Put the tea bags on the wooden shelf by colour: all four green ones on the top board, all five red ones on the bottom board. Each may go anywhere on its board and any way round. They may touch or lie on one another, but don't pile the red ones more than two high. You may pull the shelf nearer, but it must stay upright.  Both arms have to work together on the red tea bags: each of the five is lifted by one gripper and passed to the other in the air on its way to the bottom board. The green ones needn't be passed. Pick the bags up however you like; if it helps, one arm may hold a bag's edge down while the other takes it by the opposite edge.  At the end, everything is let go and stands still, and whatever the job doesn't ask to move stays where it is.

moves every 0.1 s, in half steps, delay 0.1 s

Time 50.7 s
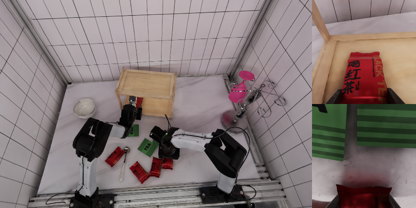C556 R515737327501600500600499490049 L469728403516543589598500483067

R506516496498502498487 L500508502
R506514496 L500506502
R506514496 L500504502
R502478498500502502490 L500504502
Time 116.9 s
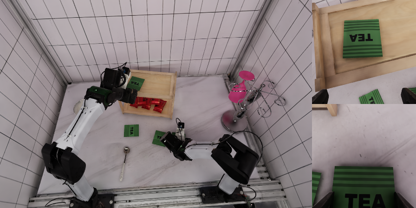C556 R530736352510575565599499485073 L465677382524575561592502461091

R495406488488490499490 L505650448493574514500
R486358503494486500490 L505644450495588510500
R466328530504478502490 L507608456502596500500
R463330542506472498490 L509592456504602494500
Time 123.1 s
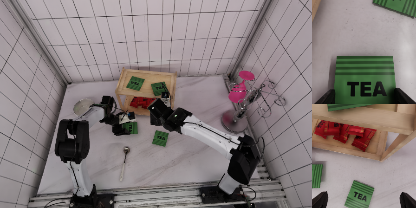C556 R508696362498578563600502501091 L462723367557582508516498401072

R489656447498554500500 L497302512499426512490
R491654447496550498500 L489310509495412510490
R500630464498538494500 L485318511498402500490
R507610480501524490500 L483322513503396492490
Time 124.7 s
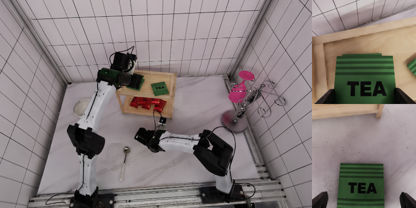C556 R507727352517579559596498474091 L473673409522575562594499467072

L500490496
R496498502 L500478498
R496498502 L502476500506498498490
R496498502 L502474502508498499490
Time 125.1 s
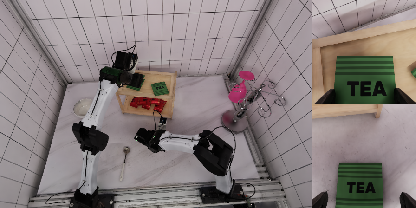C556 R507727352518579558596498474091 L472675408522577560594499467072

R496498502 L504478504508498499490
R496498502 L504482502506498498490
R496498502 L502482502
R496498502 L500482504
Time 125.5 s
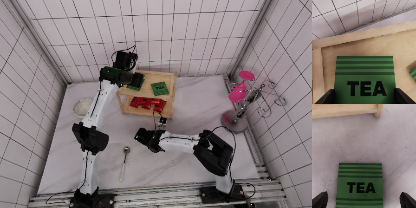C556 R507727352517579559596498474091 L473674408521577561595499468072

L500484504
L500484504
L500488502
L500490500
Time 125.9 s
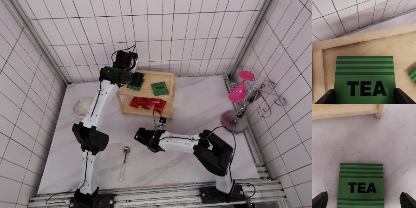C556 R506727352517579559596499474091 L473673409521575562595499468072

L500494500
hold
hold
hold
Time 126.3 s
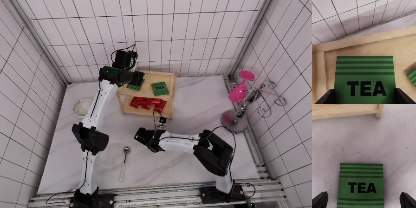C556 R507727352517579559596499474091 L473671409522574563595499468072

L498506498
L498504498
R492522499500500502500 L496508502504500500490
R486542501502502504500 L496510506510500497490
R488556499 L492532501508500499490
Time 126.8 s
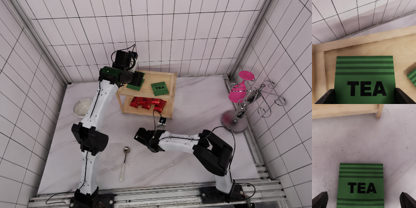C556 R506729352518579558596498474091 L473675408521576562595499468072

R492556497 L490540503506498498490
R500548496502500502500 L495534512506498498520
R504544496 L499532516502500500520
R506538496 L501518516502500500514
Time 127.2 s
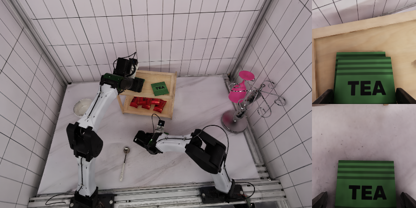C556 R505736353517579559596499473091 L473681407521576562595499468090

R508536493 L499512512
R511540491496500498500 L492482494502500500500
R511544489492500497500 L487450477504500500500
R511544489492500497472 L474436438
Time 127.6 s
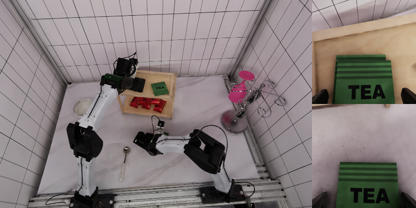C556 R504736353517576562597500474091 L473680407522575563595499468091

R511544487490502499472 L462426403506500498500
R511542485488502501485 L450442371
R511542483486502501489 L447464362
R507502484486500501490 L446506372504500498500
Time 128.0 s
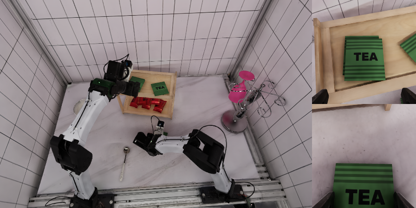C556 R504736354518575563596499474073 L466668387522573565595499468091

R503462484488498503490 L448538380
R505410490488492503490 L445564386
R508362501492484501490 L447566390504500498500
R511322519500472502490 L449564391506502498500
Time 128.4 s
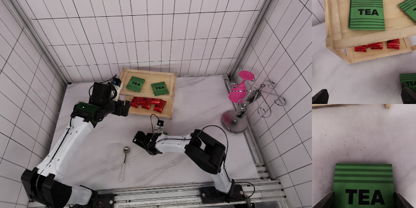C556 R504729353516578560597498477073 L456675365521573565595500470091

R518314533504464500490 L451560389506504498500
R532328534504460496490 L460550407506504498500
R534340532503456492490 L467546422
R530348530501452490490 L485540459498504500500
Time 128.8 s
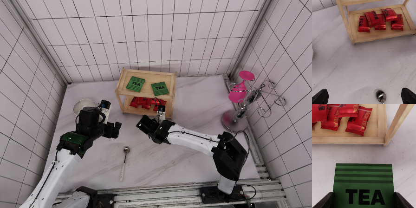C556 R506701359504576565600502492073 L447682346521570569596500471091

R524348530501450490490 L497540488492504501500
R520348529501450492490 L504534502490506501500
R520348529502450494490 L504532504492506501500
R511372551504456498490 L504524500494504502500
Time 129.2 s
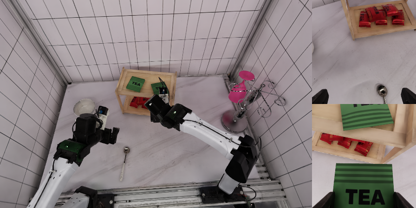C556 R508677368492575566599500513073 L446684345521570568596500471091

R501398574504464500490 L504522500494504502500
R484460595500474498490 L504520500494504502500
R471518606496482496490 L502520500494504502500
R467554604490488493490 L504520500496504502500
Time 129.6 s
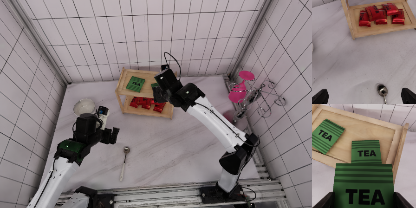C556 R507663383483571568597501523073 L446685345521571567596500471091

R467550604492490495490 L502514500
R472532600498494500490 L502508500
R476524591
R488514555
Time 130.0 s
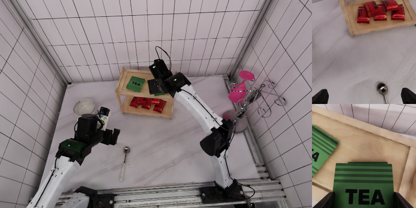C556 R502672401485574565597499524073 L447687345521572566595500469091

R494506524
hold
R500486502
R498484504502496504490
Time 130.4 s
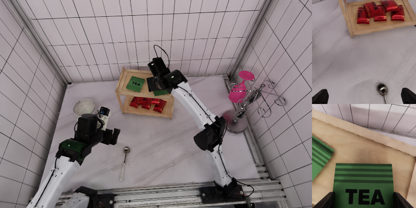C556 R501675403486575564597498525073 L447687345521572566595500469091

R498484504504496504490
R500492504
R502502504
R502498504
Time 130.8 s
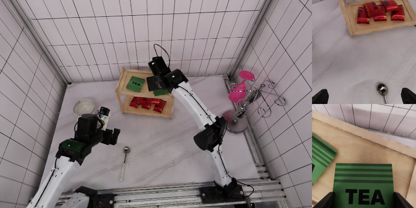C556 R501675403484576564596498526073 L447687345521572566595500469091

R500486504
R498488502
R500490500
R500490498
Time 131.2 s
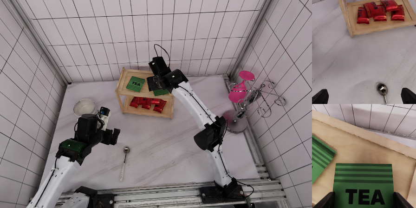C556 R501674404483575564596499527073 L447687345521572566595500469091

R500492496
R502490496
R502490496
R502488496
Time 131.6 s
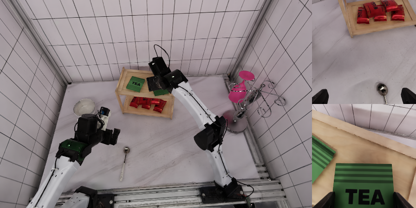C556 R501675404483575564596499527073 L447687345521572566595500469091

R500488498
R500494498
hold
hold
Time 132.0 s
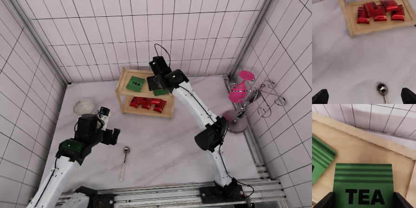C556 R501673404483574565596499527073 L447687345521572566595500469091

hold
R502500500504502504490
R504498502508502506490
R508514499506502504490
R508524501504502504490
R502532506502502502520
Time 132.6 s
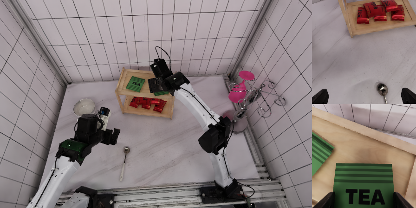C556 R503676402483574565596499526073 L447687345521572566595500469091

R497538512498502500520
R495524516500502502514
R497520514
R507486490
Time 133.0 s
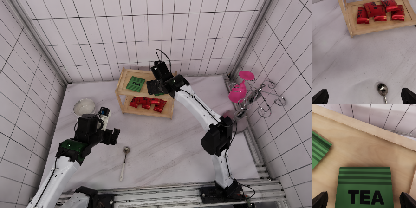C556 R502678402482573566596499526091 L447687345521572566595500469091

R516452467500504502500
R529440416
R542428370504504504500
R539454356500502500500
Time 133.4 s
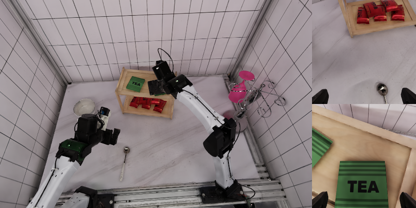C556 R507672393483574566597500526091 L447687345521572566595500469091

R522482375498500498500
R508512436494502496500
R504540476491506491500
R502542500491506491500
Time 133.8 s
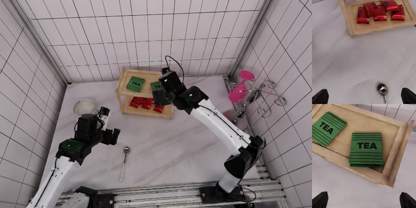C556 R510664377479571567596502528091 L447687345521572566595500469091

R502540502493506492500
R500540500491504491500
R500538500493504492500
R498534502492502494500
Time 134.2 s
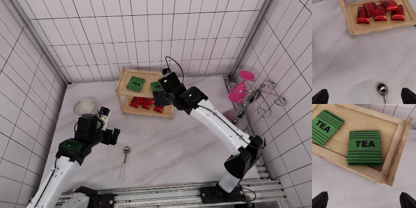C556 R510665377481572567597501526091 L447687345521572566595500469091

R496528502494502496500
R498520500
R500508500
hold
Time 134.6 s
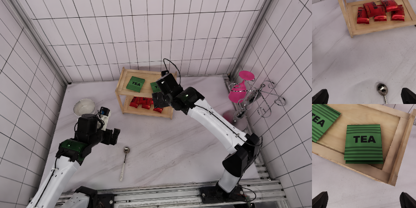C556 R510670377484574565597499525091 L447687345521572566595500469091

R500494500
R500494500
R500494500
R500496500
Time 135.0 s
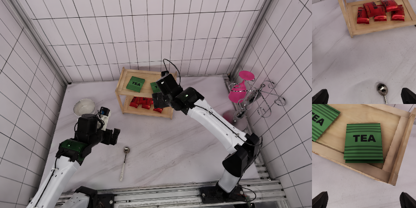C556 R510670377484574565597499525091 L447687345521572566595500469091

R500496500
R500496500
R500496500
R500496500
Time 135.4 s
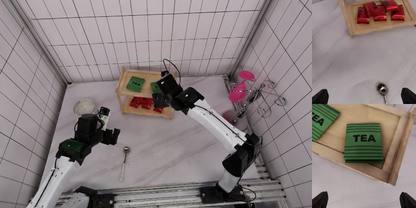C556 R510670377484574565597499525091 L447687345521572566595500469091

R500496500
R500496500
R500496500
R500496500
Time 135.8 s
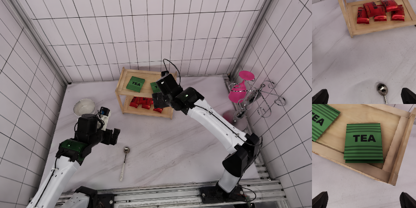C556 R510670377484574565597499525091 L447687345521572566595500469091

R500496500
R500496500
R500496500
R500496500
hold
R500496500
R500496500
done
